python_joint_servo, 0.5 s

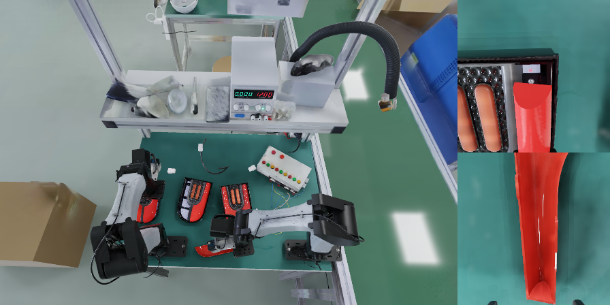R joints 85 95 53 -49 -6 -16, 4 -15 33, -11 0 -99, 98 19 -11, 50. L joints 11 66 39 -58 0 13, 179 315 73, 10 3 -99, -4 -100 -3, 19. Camera -147 31 971, 50 1 -86, 2 -100 1
right.servo_j([1.479, 1.662, 0.933, -0.853, -0.109, -0.283])
right.gripper.move(0.050)
left.servo_j([0.190, 1.147, 0.684, -1.006, 0.000, 0.228])
left.gripper.move(0.019)

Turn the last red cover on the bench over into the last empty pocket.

right.servo_j([1.484, 1.690, 0.905, -0.774, -0.109, -0.289])
right.gripper.move(0.045)
left.servo_j([0.211, 1.142, 0.657, -0.961, 0.020, 0.264])
left.gripper.move(0.013)
